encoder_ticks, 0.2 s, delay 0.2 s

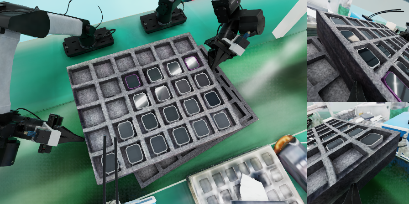R joints -37 131 100 -77 -71 -94, 412 -281 130, 49 81 -31, 78 -57 -25, 0. L joints 29 93 40 -1 71 27, 346 179 130, 63 -73 -27, -61 -68 41, 0. Camera 588 -158 690, -34 18 -92, 39 92 4
1625,3536,3187,1171,1240,979,0,2377,3107,2507,2035,2852,2354,0

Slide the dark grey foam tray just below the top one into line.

1592,3570,3172,1165,1236,951,0,2404,3218,2643,1783,2847,2667,0
